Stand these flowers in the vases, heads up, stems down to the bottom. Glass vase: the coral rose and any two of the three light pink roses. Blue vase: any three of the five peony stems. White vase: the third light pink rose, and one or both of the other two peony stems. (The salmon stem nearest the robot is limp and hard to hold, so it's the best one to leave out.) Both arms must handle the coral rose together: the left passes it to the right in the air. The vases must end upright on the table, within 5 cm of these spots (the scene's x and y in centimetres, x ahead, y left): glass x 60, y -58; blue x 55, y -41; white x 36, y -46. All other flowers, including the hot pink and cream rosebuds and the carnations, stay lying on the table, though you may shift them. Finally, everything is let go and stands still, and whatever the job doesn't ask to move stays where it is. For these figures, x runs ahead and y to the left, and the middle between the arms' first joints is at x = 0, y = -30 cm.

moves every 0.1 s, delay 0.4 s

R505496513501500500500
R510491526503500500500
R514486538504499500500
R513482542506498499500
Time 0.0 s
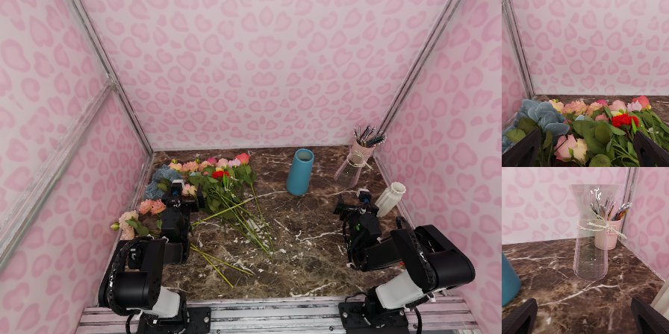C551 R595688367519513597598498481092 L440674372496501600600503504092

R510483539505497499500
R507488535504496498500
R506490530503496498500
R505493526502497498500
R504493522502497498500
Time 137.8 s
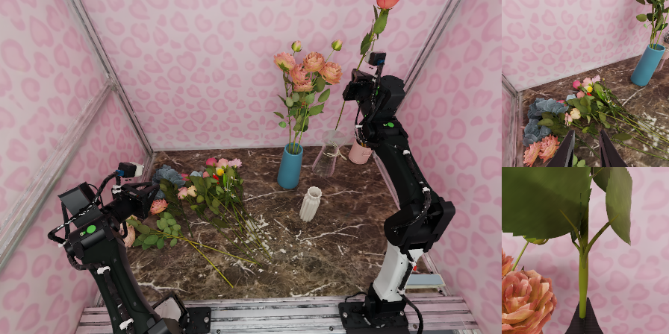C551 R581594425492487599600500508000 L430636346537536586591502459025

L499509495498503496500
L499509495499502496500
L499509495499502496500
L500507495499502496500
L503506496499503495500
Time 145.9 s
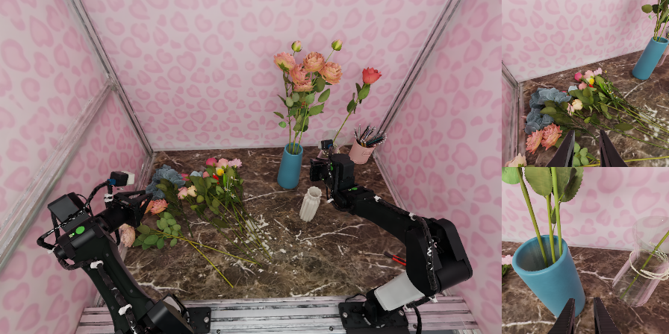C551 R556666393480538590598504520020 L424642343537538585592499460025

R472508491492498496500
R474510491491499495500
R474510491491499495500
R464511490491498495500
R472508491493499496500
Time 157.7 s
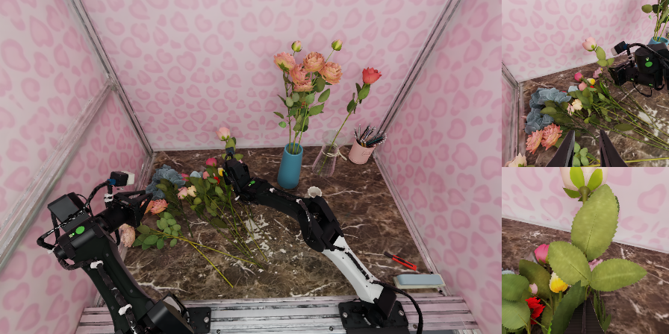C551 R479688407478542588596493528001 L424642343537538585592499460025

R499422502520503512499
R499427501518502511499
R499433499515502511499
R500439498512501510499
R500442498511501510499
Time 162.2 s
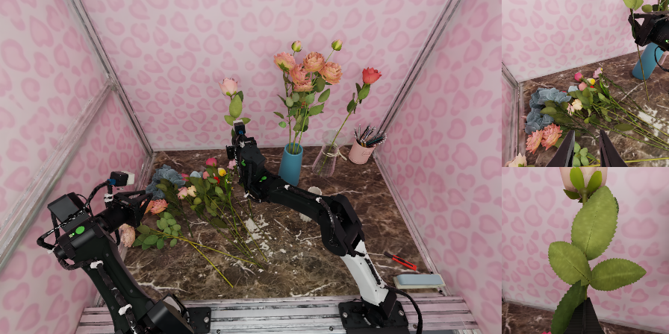C551 R487635405478489597598498522001 L424642343537538585592500460025

R560437496511499503499
R559442497510499503499
R558449498510498502499
R557453499509498501499
R551460499508498501499
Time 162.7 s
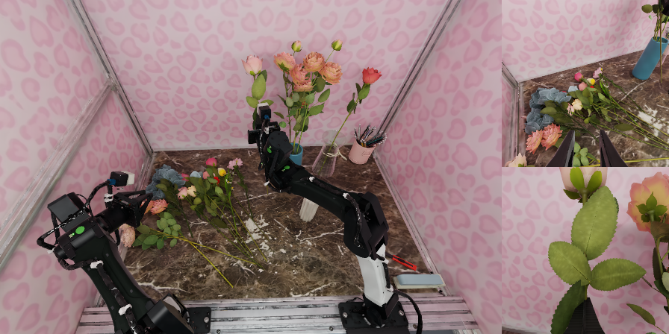C551 R507618407481479596598498519001 L424642343537538585592500460025

R545464498507498501499
R539468497506497501499
R539470498506497501499
R539470498507497502499
R542469498507498502499
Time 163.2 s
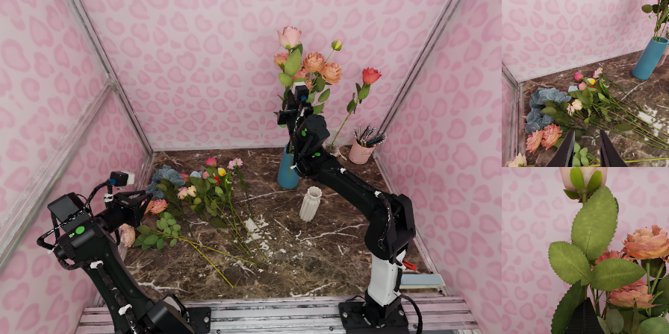C551 R529603410486468594599499515001 L424642343537538585592500460025

R542466498508498503499
R543462496510498504499
R542458495512497504499
R543460497512498504499
R542465499512498503499
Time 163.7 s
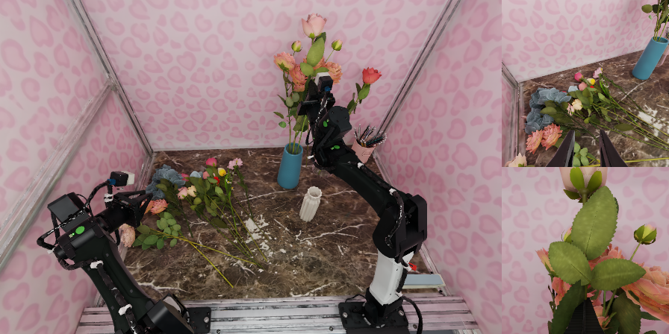C551 R546596415488463592599498512001 L424642343537538585592500460025

R540472503512498503499
R536483509510498502499
R529492513508497502499
R523497512506497501499
R519495508505497501499
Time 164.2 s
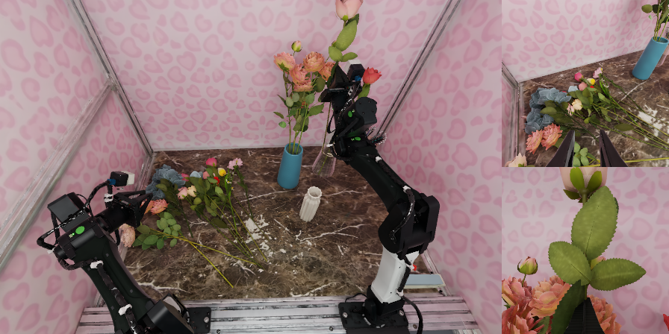C551 R565585417493452587600500508001 L424642343537538585592500460025

R516492504505497501499
R511491501504497501499
R510493501504497501499
R509496503502498501499
R511498505502498501499
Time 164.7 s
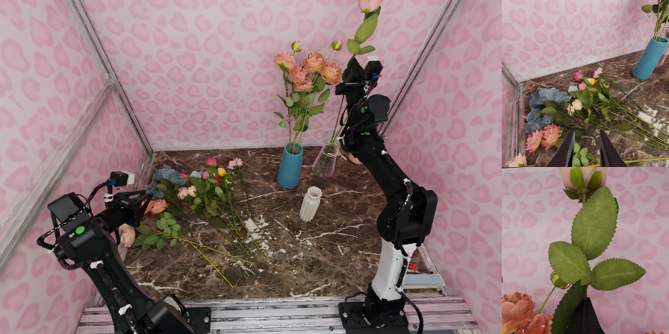C551 R576583422495444583600501507001 L424642343537538585592500460025

R512499506
R512499505501498501499
R511499505501498501499
R507499504
R505500503
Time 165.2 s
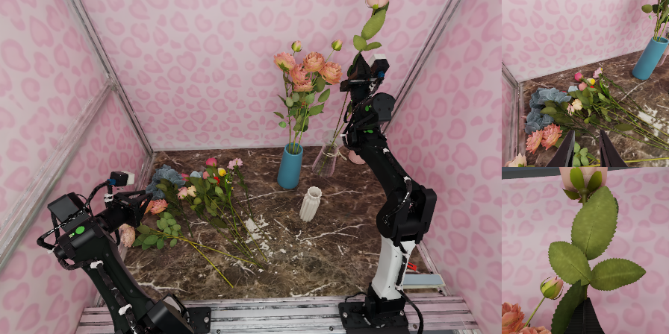C551 R579580422495440580600501507001 L424642343537538585592500460025

R503500502
R503500502
R503501502
R503501502
R503501502
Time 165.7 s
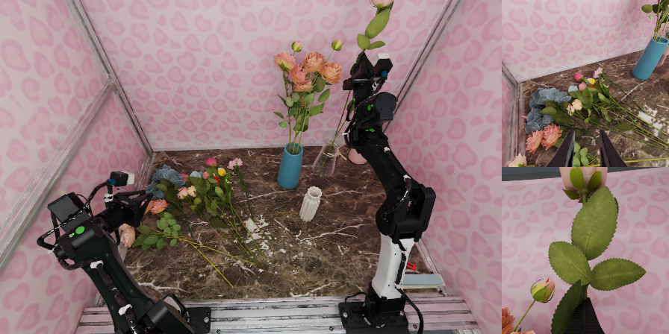C551 R582580423496438579600502507001 L424642343537538585592500460025

R502501502
R501502502
R500503503
R500503503
R500503502
hold
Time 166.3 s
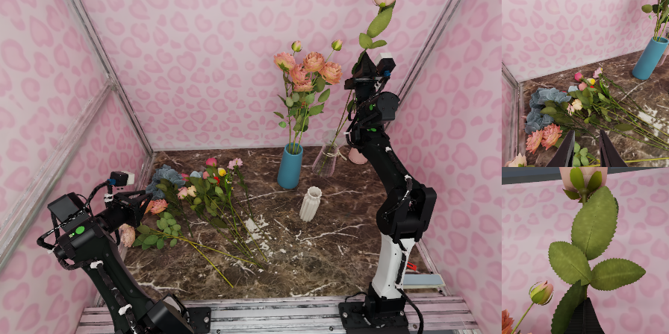C551 R583579423495438578600502508001 L424642343537538585592500460025

hold
hold
R499506498503501500499
R497512496506501500499
R496523497507501500499
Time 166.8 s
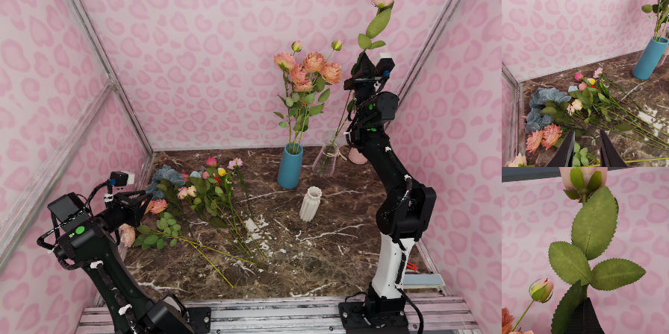C551 R582580424494439579600502509001 L424642343537538585592500460025

R495531498507501500499
R496536501504501500499
R496537503
R495538503501501499499
R495539502500501499500
R495543501499501498499
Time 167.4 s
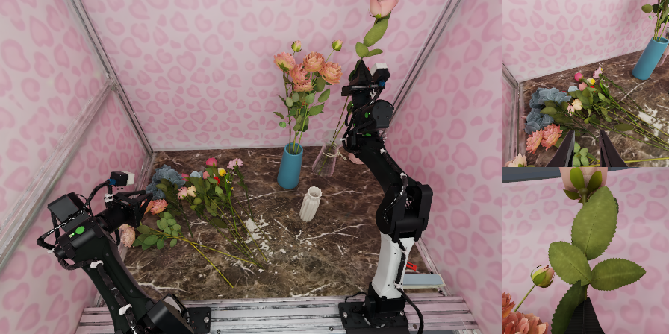C551 R582586423495436577600502509001 L424642343537538585592500460025

R495545501499500498499
R495534499
R496534499499501498499
R496535498499501498500
R496530497
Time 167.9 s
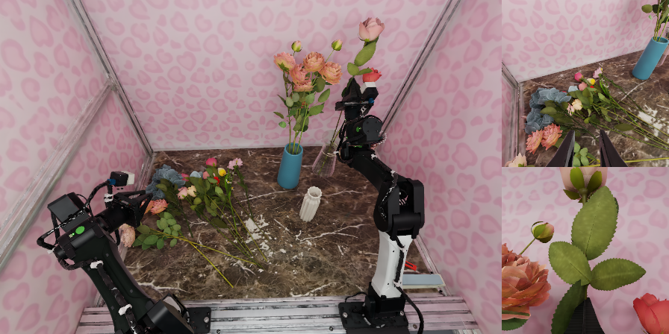C551 R582602426495438578600502509001 L424642343537538585592500460025

R496536499499501498499
R496538499499501498499
R496535499499501498499
R496532499499501497499
R496526497
